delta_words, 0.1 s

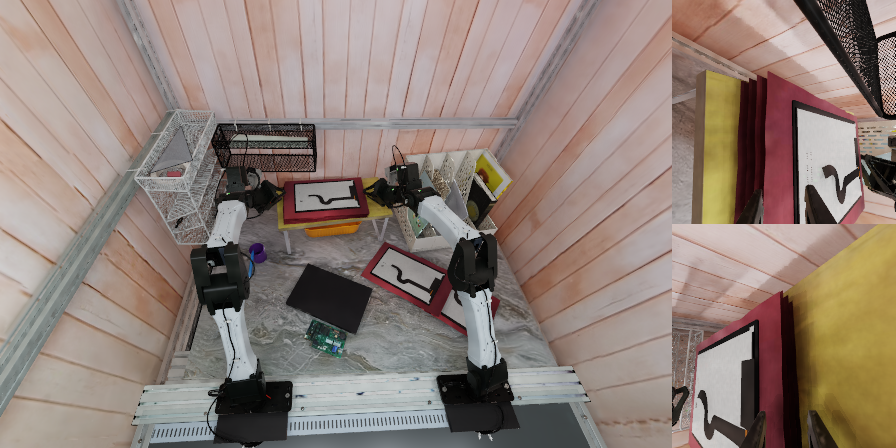R 128 702 708, -66 51 55, 63 78 3, 26. L -179 681 674, 56 50 66, 62 -78 7, 26. Camera 896, 1 78 63, 100 -2 0

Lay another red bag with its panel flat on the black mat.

R right 15 up 31 near 20 tipaway 3 cw 1 tipleft 1 L left 8 up 12 near 27 tipnear 1 open 1
